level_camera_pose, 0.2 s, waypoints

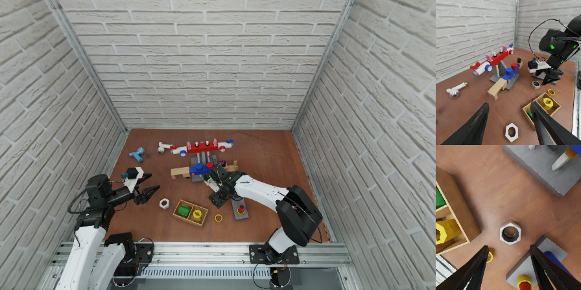R 4 822 361, -23 96 17, 68 4 73, 64. L -269 662 360, 73 28 63, 65 2 -76, 64. Camera 889, 0 77 64, 100 0 0
R501705340477596517568504573064 L433665340573528563565502424064

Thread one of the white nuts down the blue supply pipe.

R501707340480597517570502572064 L433665340573527563565502424064
